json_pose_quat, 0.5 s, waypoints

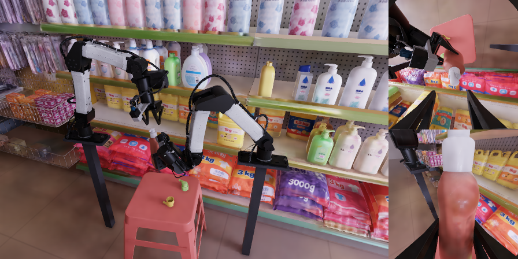R -37 37 137, 65 72 -25, 74 -67 1, 53. L -3 64 279, -14 -19 -97, 17 96 -22, 57. Camera -844 -299 774, 84 18 -51, 21 -98 0
{"right": {"position": [-0.037, 0.037, 0.137], "rotation": [0.244, -0.720, -0.325, -0.562], "gripper": 0.053}, "left": {"position": [-0.003, 0.064, 0.279], "rotation": [0.059, -0.093, -0.988, 0.104], "gripper": 0.057}}

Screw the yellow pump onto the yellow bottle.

{"right": {"position": [-0.035, 0.036, 0.137], "rotation": [0.246, -0.722, -0.321, -0.562], "gripper": 0.012}, "left": {"position": [-0.003, 0.070, 0.289], "rotation": [0.070, -0.086, -0.989, 0.098]}}
